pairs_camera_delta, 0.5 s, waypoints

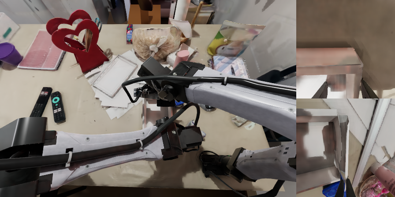R 66 -18 513, 3 3 100, -1 -100 3, 2. L 49 189 499, 3 40 91, 0 92 -40, 47. Camera 550, -1 -38 -92

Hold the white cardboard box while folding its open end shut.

R: position x=+0 y=+36 z=+11 rotation rx=-6.6 ry=-0.3 rz=+0.1 grip=-2 | L: position x=-11 y=+5 z=+10 rotation rx=-0.5 ry=-2.2 rz=+1.3 grip=-1
